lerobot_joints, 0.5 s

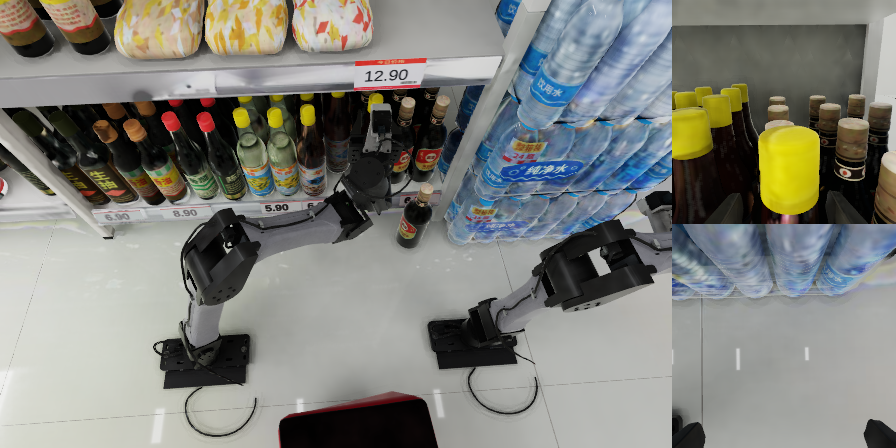R joints -85 92 93 -88 -27 -84, 103 -591 88, 46 1 -89, -1 -100 -2, 92. L joints -62 113 85 46 -58 16, 372 -89 224, 98 -6 18, -6 -100 -1, 50. Camera -168 22 787, 47 -3 -88, -7 -100 0
{"right_j1.pos": -85.3, "right_j2.pos": 92.4, "right_j3.pos": 92.6, "right_j4.pos": -87.5, "right_j5.pos": -26.7, "right_j6.pos": -83.8, "right_grip.pos": 100, "left_j1.pos": -61.9, "left_j2.pos": 113.0, "left_j3.pos": 85.4, "left_j4.pos": 46.4, "left_j5.pos": -57.7, "left_j6.pos": 15.8, "left_grip.pos": 54}

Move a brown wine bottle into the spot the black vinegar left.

{"right_j1.pos": -85.3, "right_j2.pos": 92.4, "right_j3.pos": 92.6, "right_j4.pos": -87.5, "right_j5.pos": -26.7, "right_j6.pos": -83.8, "right_grip.pos": 100, "left_j1.pos": -61.4, "left_j2.pos": 113.9, "left_j3.pos": 85.5, "left_j4.pos": 46.6, "left_j5.pos": -56.0, "left_j6.pos": 15.2, "left_grip.pos": 55}
